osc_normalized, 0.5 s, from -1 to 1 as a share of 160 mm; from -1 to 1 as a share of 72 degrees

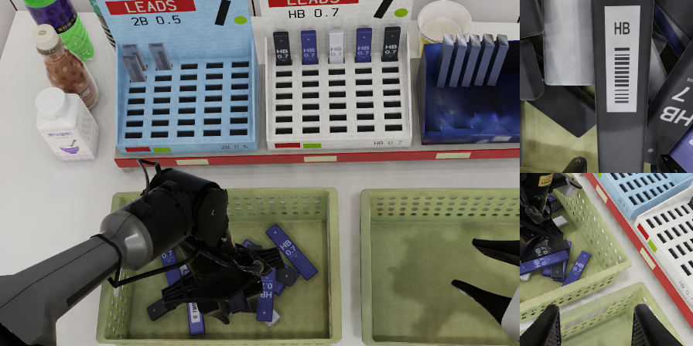R 199 -109 311, 48 70 -54, 88 -42 23, 30. L 224 134 42, -21 -13 -97, 42 -91 4, 29. Camera -3 -3 879, 44 14 -89, 10 -99 -10

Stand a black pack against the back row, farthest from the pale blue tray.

[0.000, 0.000, 0.000, 0.000, 0.000, 0.000, 0.40, 0.029, 0.010, -0.004, -0.001, 0.002, 0.000, 0.39]
